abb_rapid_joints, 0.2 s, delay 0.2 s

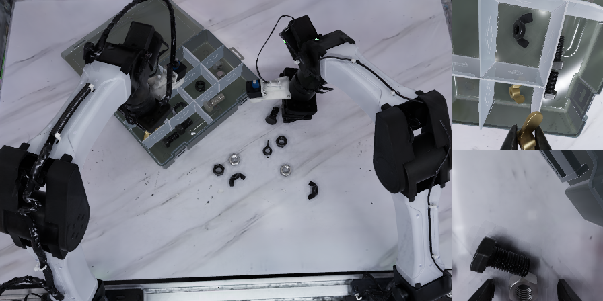R joints 21 133 104 -56 -11 -68, 418 -114 16, 0 20 -98, 100 -2 0, 59. L joints -18 113 91 -66 1 24, 365 187 94, 4 -2 -100, -66 -75 -1, 18. Camera 12 40 901, 33 -1 -94, -4 -100 0
T_ROB_R: MoveAbsJ [21.0,132.6,103.5,-56.2,-10.7,-68.3], vmax, fine, tool0;
T_ROB_R: g_MoveTo 59.1;
T_ROB_L: MoveAbsJ [-18.1,113.3,91.2,-65.6,0.6,23.7], vmax, fine, tool0;
T_ROB_L: g_MoveTo 18.0;

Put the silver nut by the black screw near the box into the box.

T_ROB_R: g_MoveTo 60.0;
T_ROB_L: MoveAbsJ [-15.7,115.2,91.2,-62.7,0.1,35.2], vmax, fine, tool0;
T_ROB_L: g_MoveTo 2.9;
